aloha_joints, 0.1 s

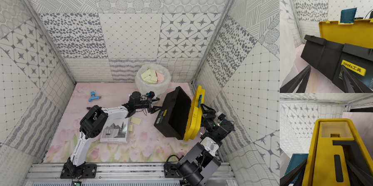R joints -51 67 25 32 -62 80, 297 -440 215, 98 17 -10, -9 -3 -100, 86. L joints -41 130 89 33 36 5, 378 -197 174, 14 -98 -11, -99 -15 5, 75. Camera -113 -58 887, 63 0 -77, -1 -100 0
[-0.721, 2.276, 1.556, 0.573, 0.629, 0.084, 0.79, -0.885, 1.163, 0.431, 0.551, -1.074, 1.389, 0.91]

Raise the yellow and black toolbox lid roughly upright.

[-0.709, 2.215, 1.508, 0.589, 0.614, 0.092, 0.80, -0.871, 1.131, 0.473, 0.590, -1.145, 1.441, 0.48]
